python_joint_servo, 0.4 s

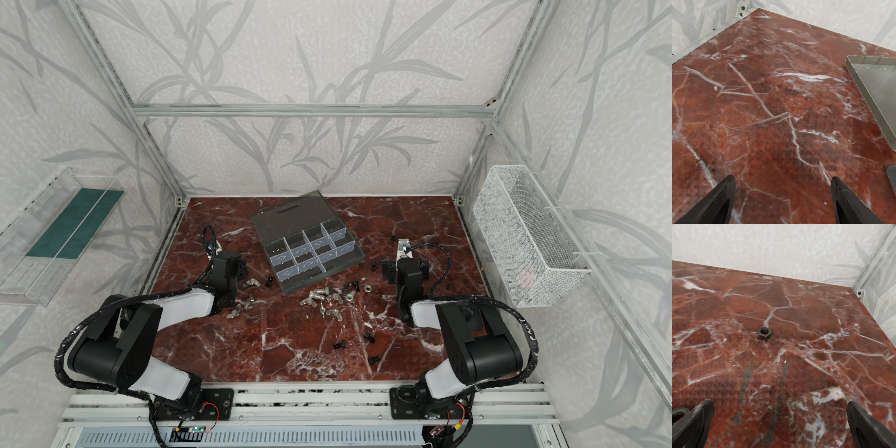R joints 12 89 24 40 20 -3, 387 -283 85, 90 -16 -40, -9 -98 19, 93. L joints -17 88 33 15 -31 -30, 376 284 69, 77 30 -56, 43 -90 10, 67. Camera -118 -66 885, 63 0 -78, 0 -100 0
right.servo_j([0.205, 1.547, 0.420, 0.693, 0.352, -0.049])
right.gripper.move(0.093)
left.servo_j([-0.288, 1.536, 0.577, 0.262, -0.538, -0.524])
left.gripper.move(0.067)

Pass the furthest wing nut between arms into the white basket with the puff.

left.servo_j([-0.387, 1.617, 0.875, -0.360, -0.580, -1.121])
left.gripper.move(0.046)
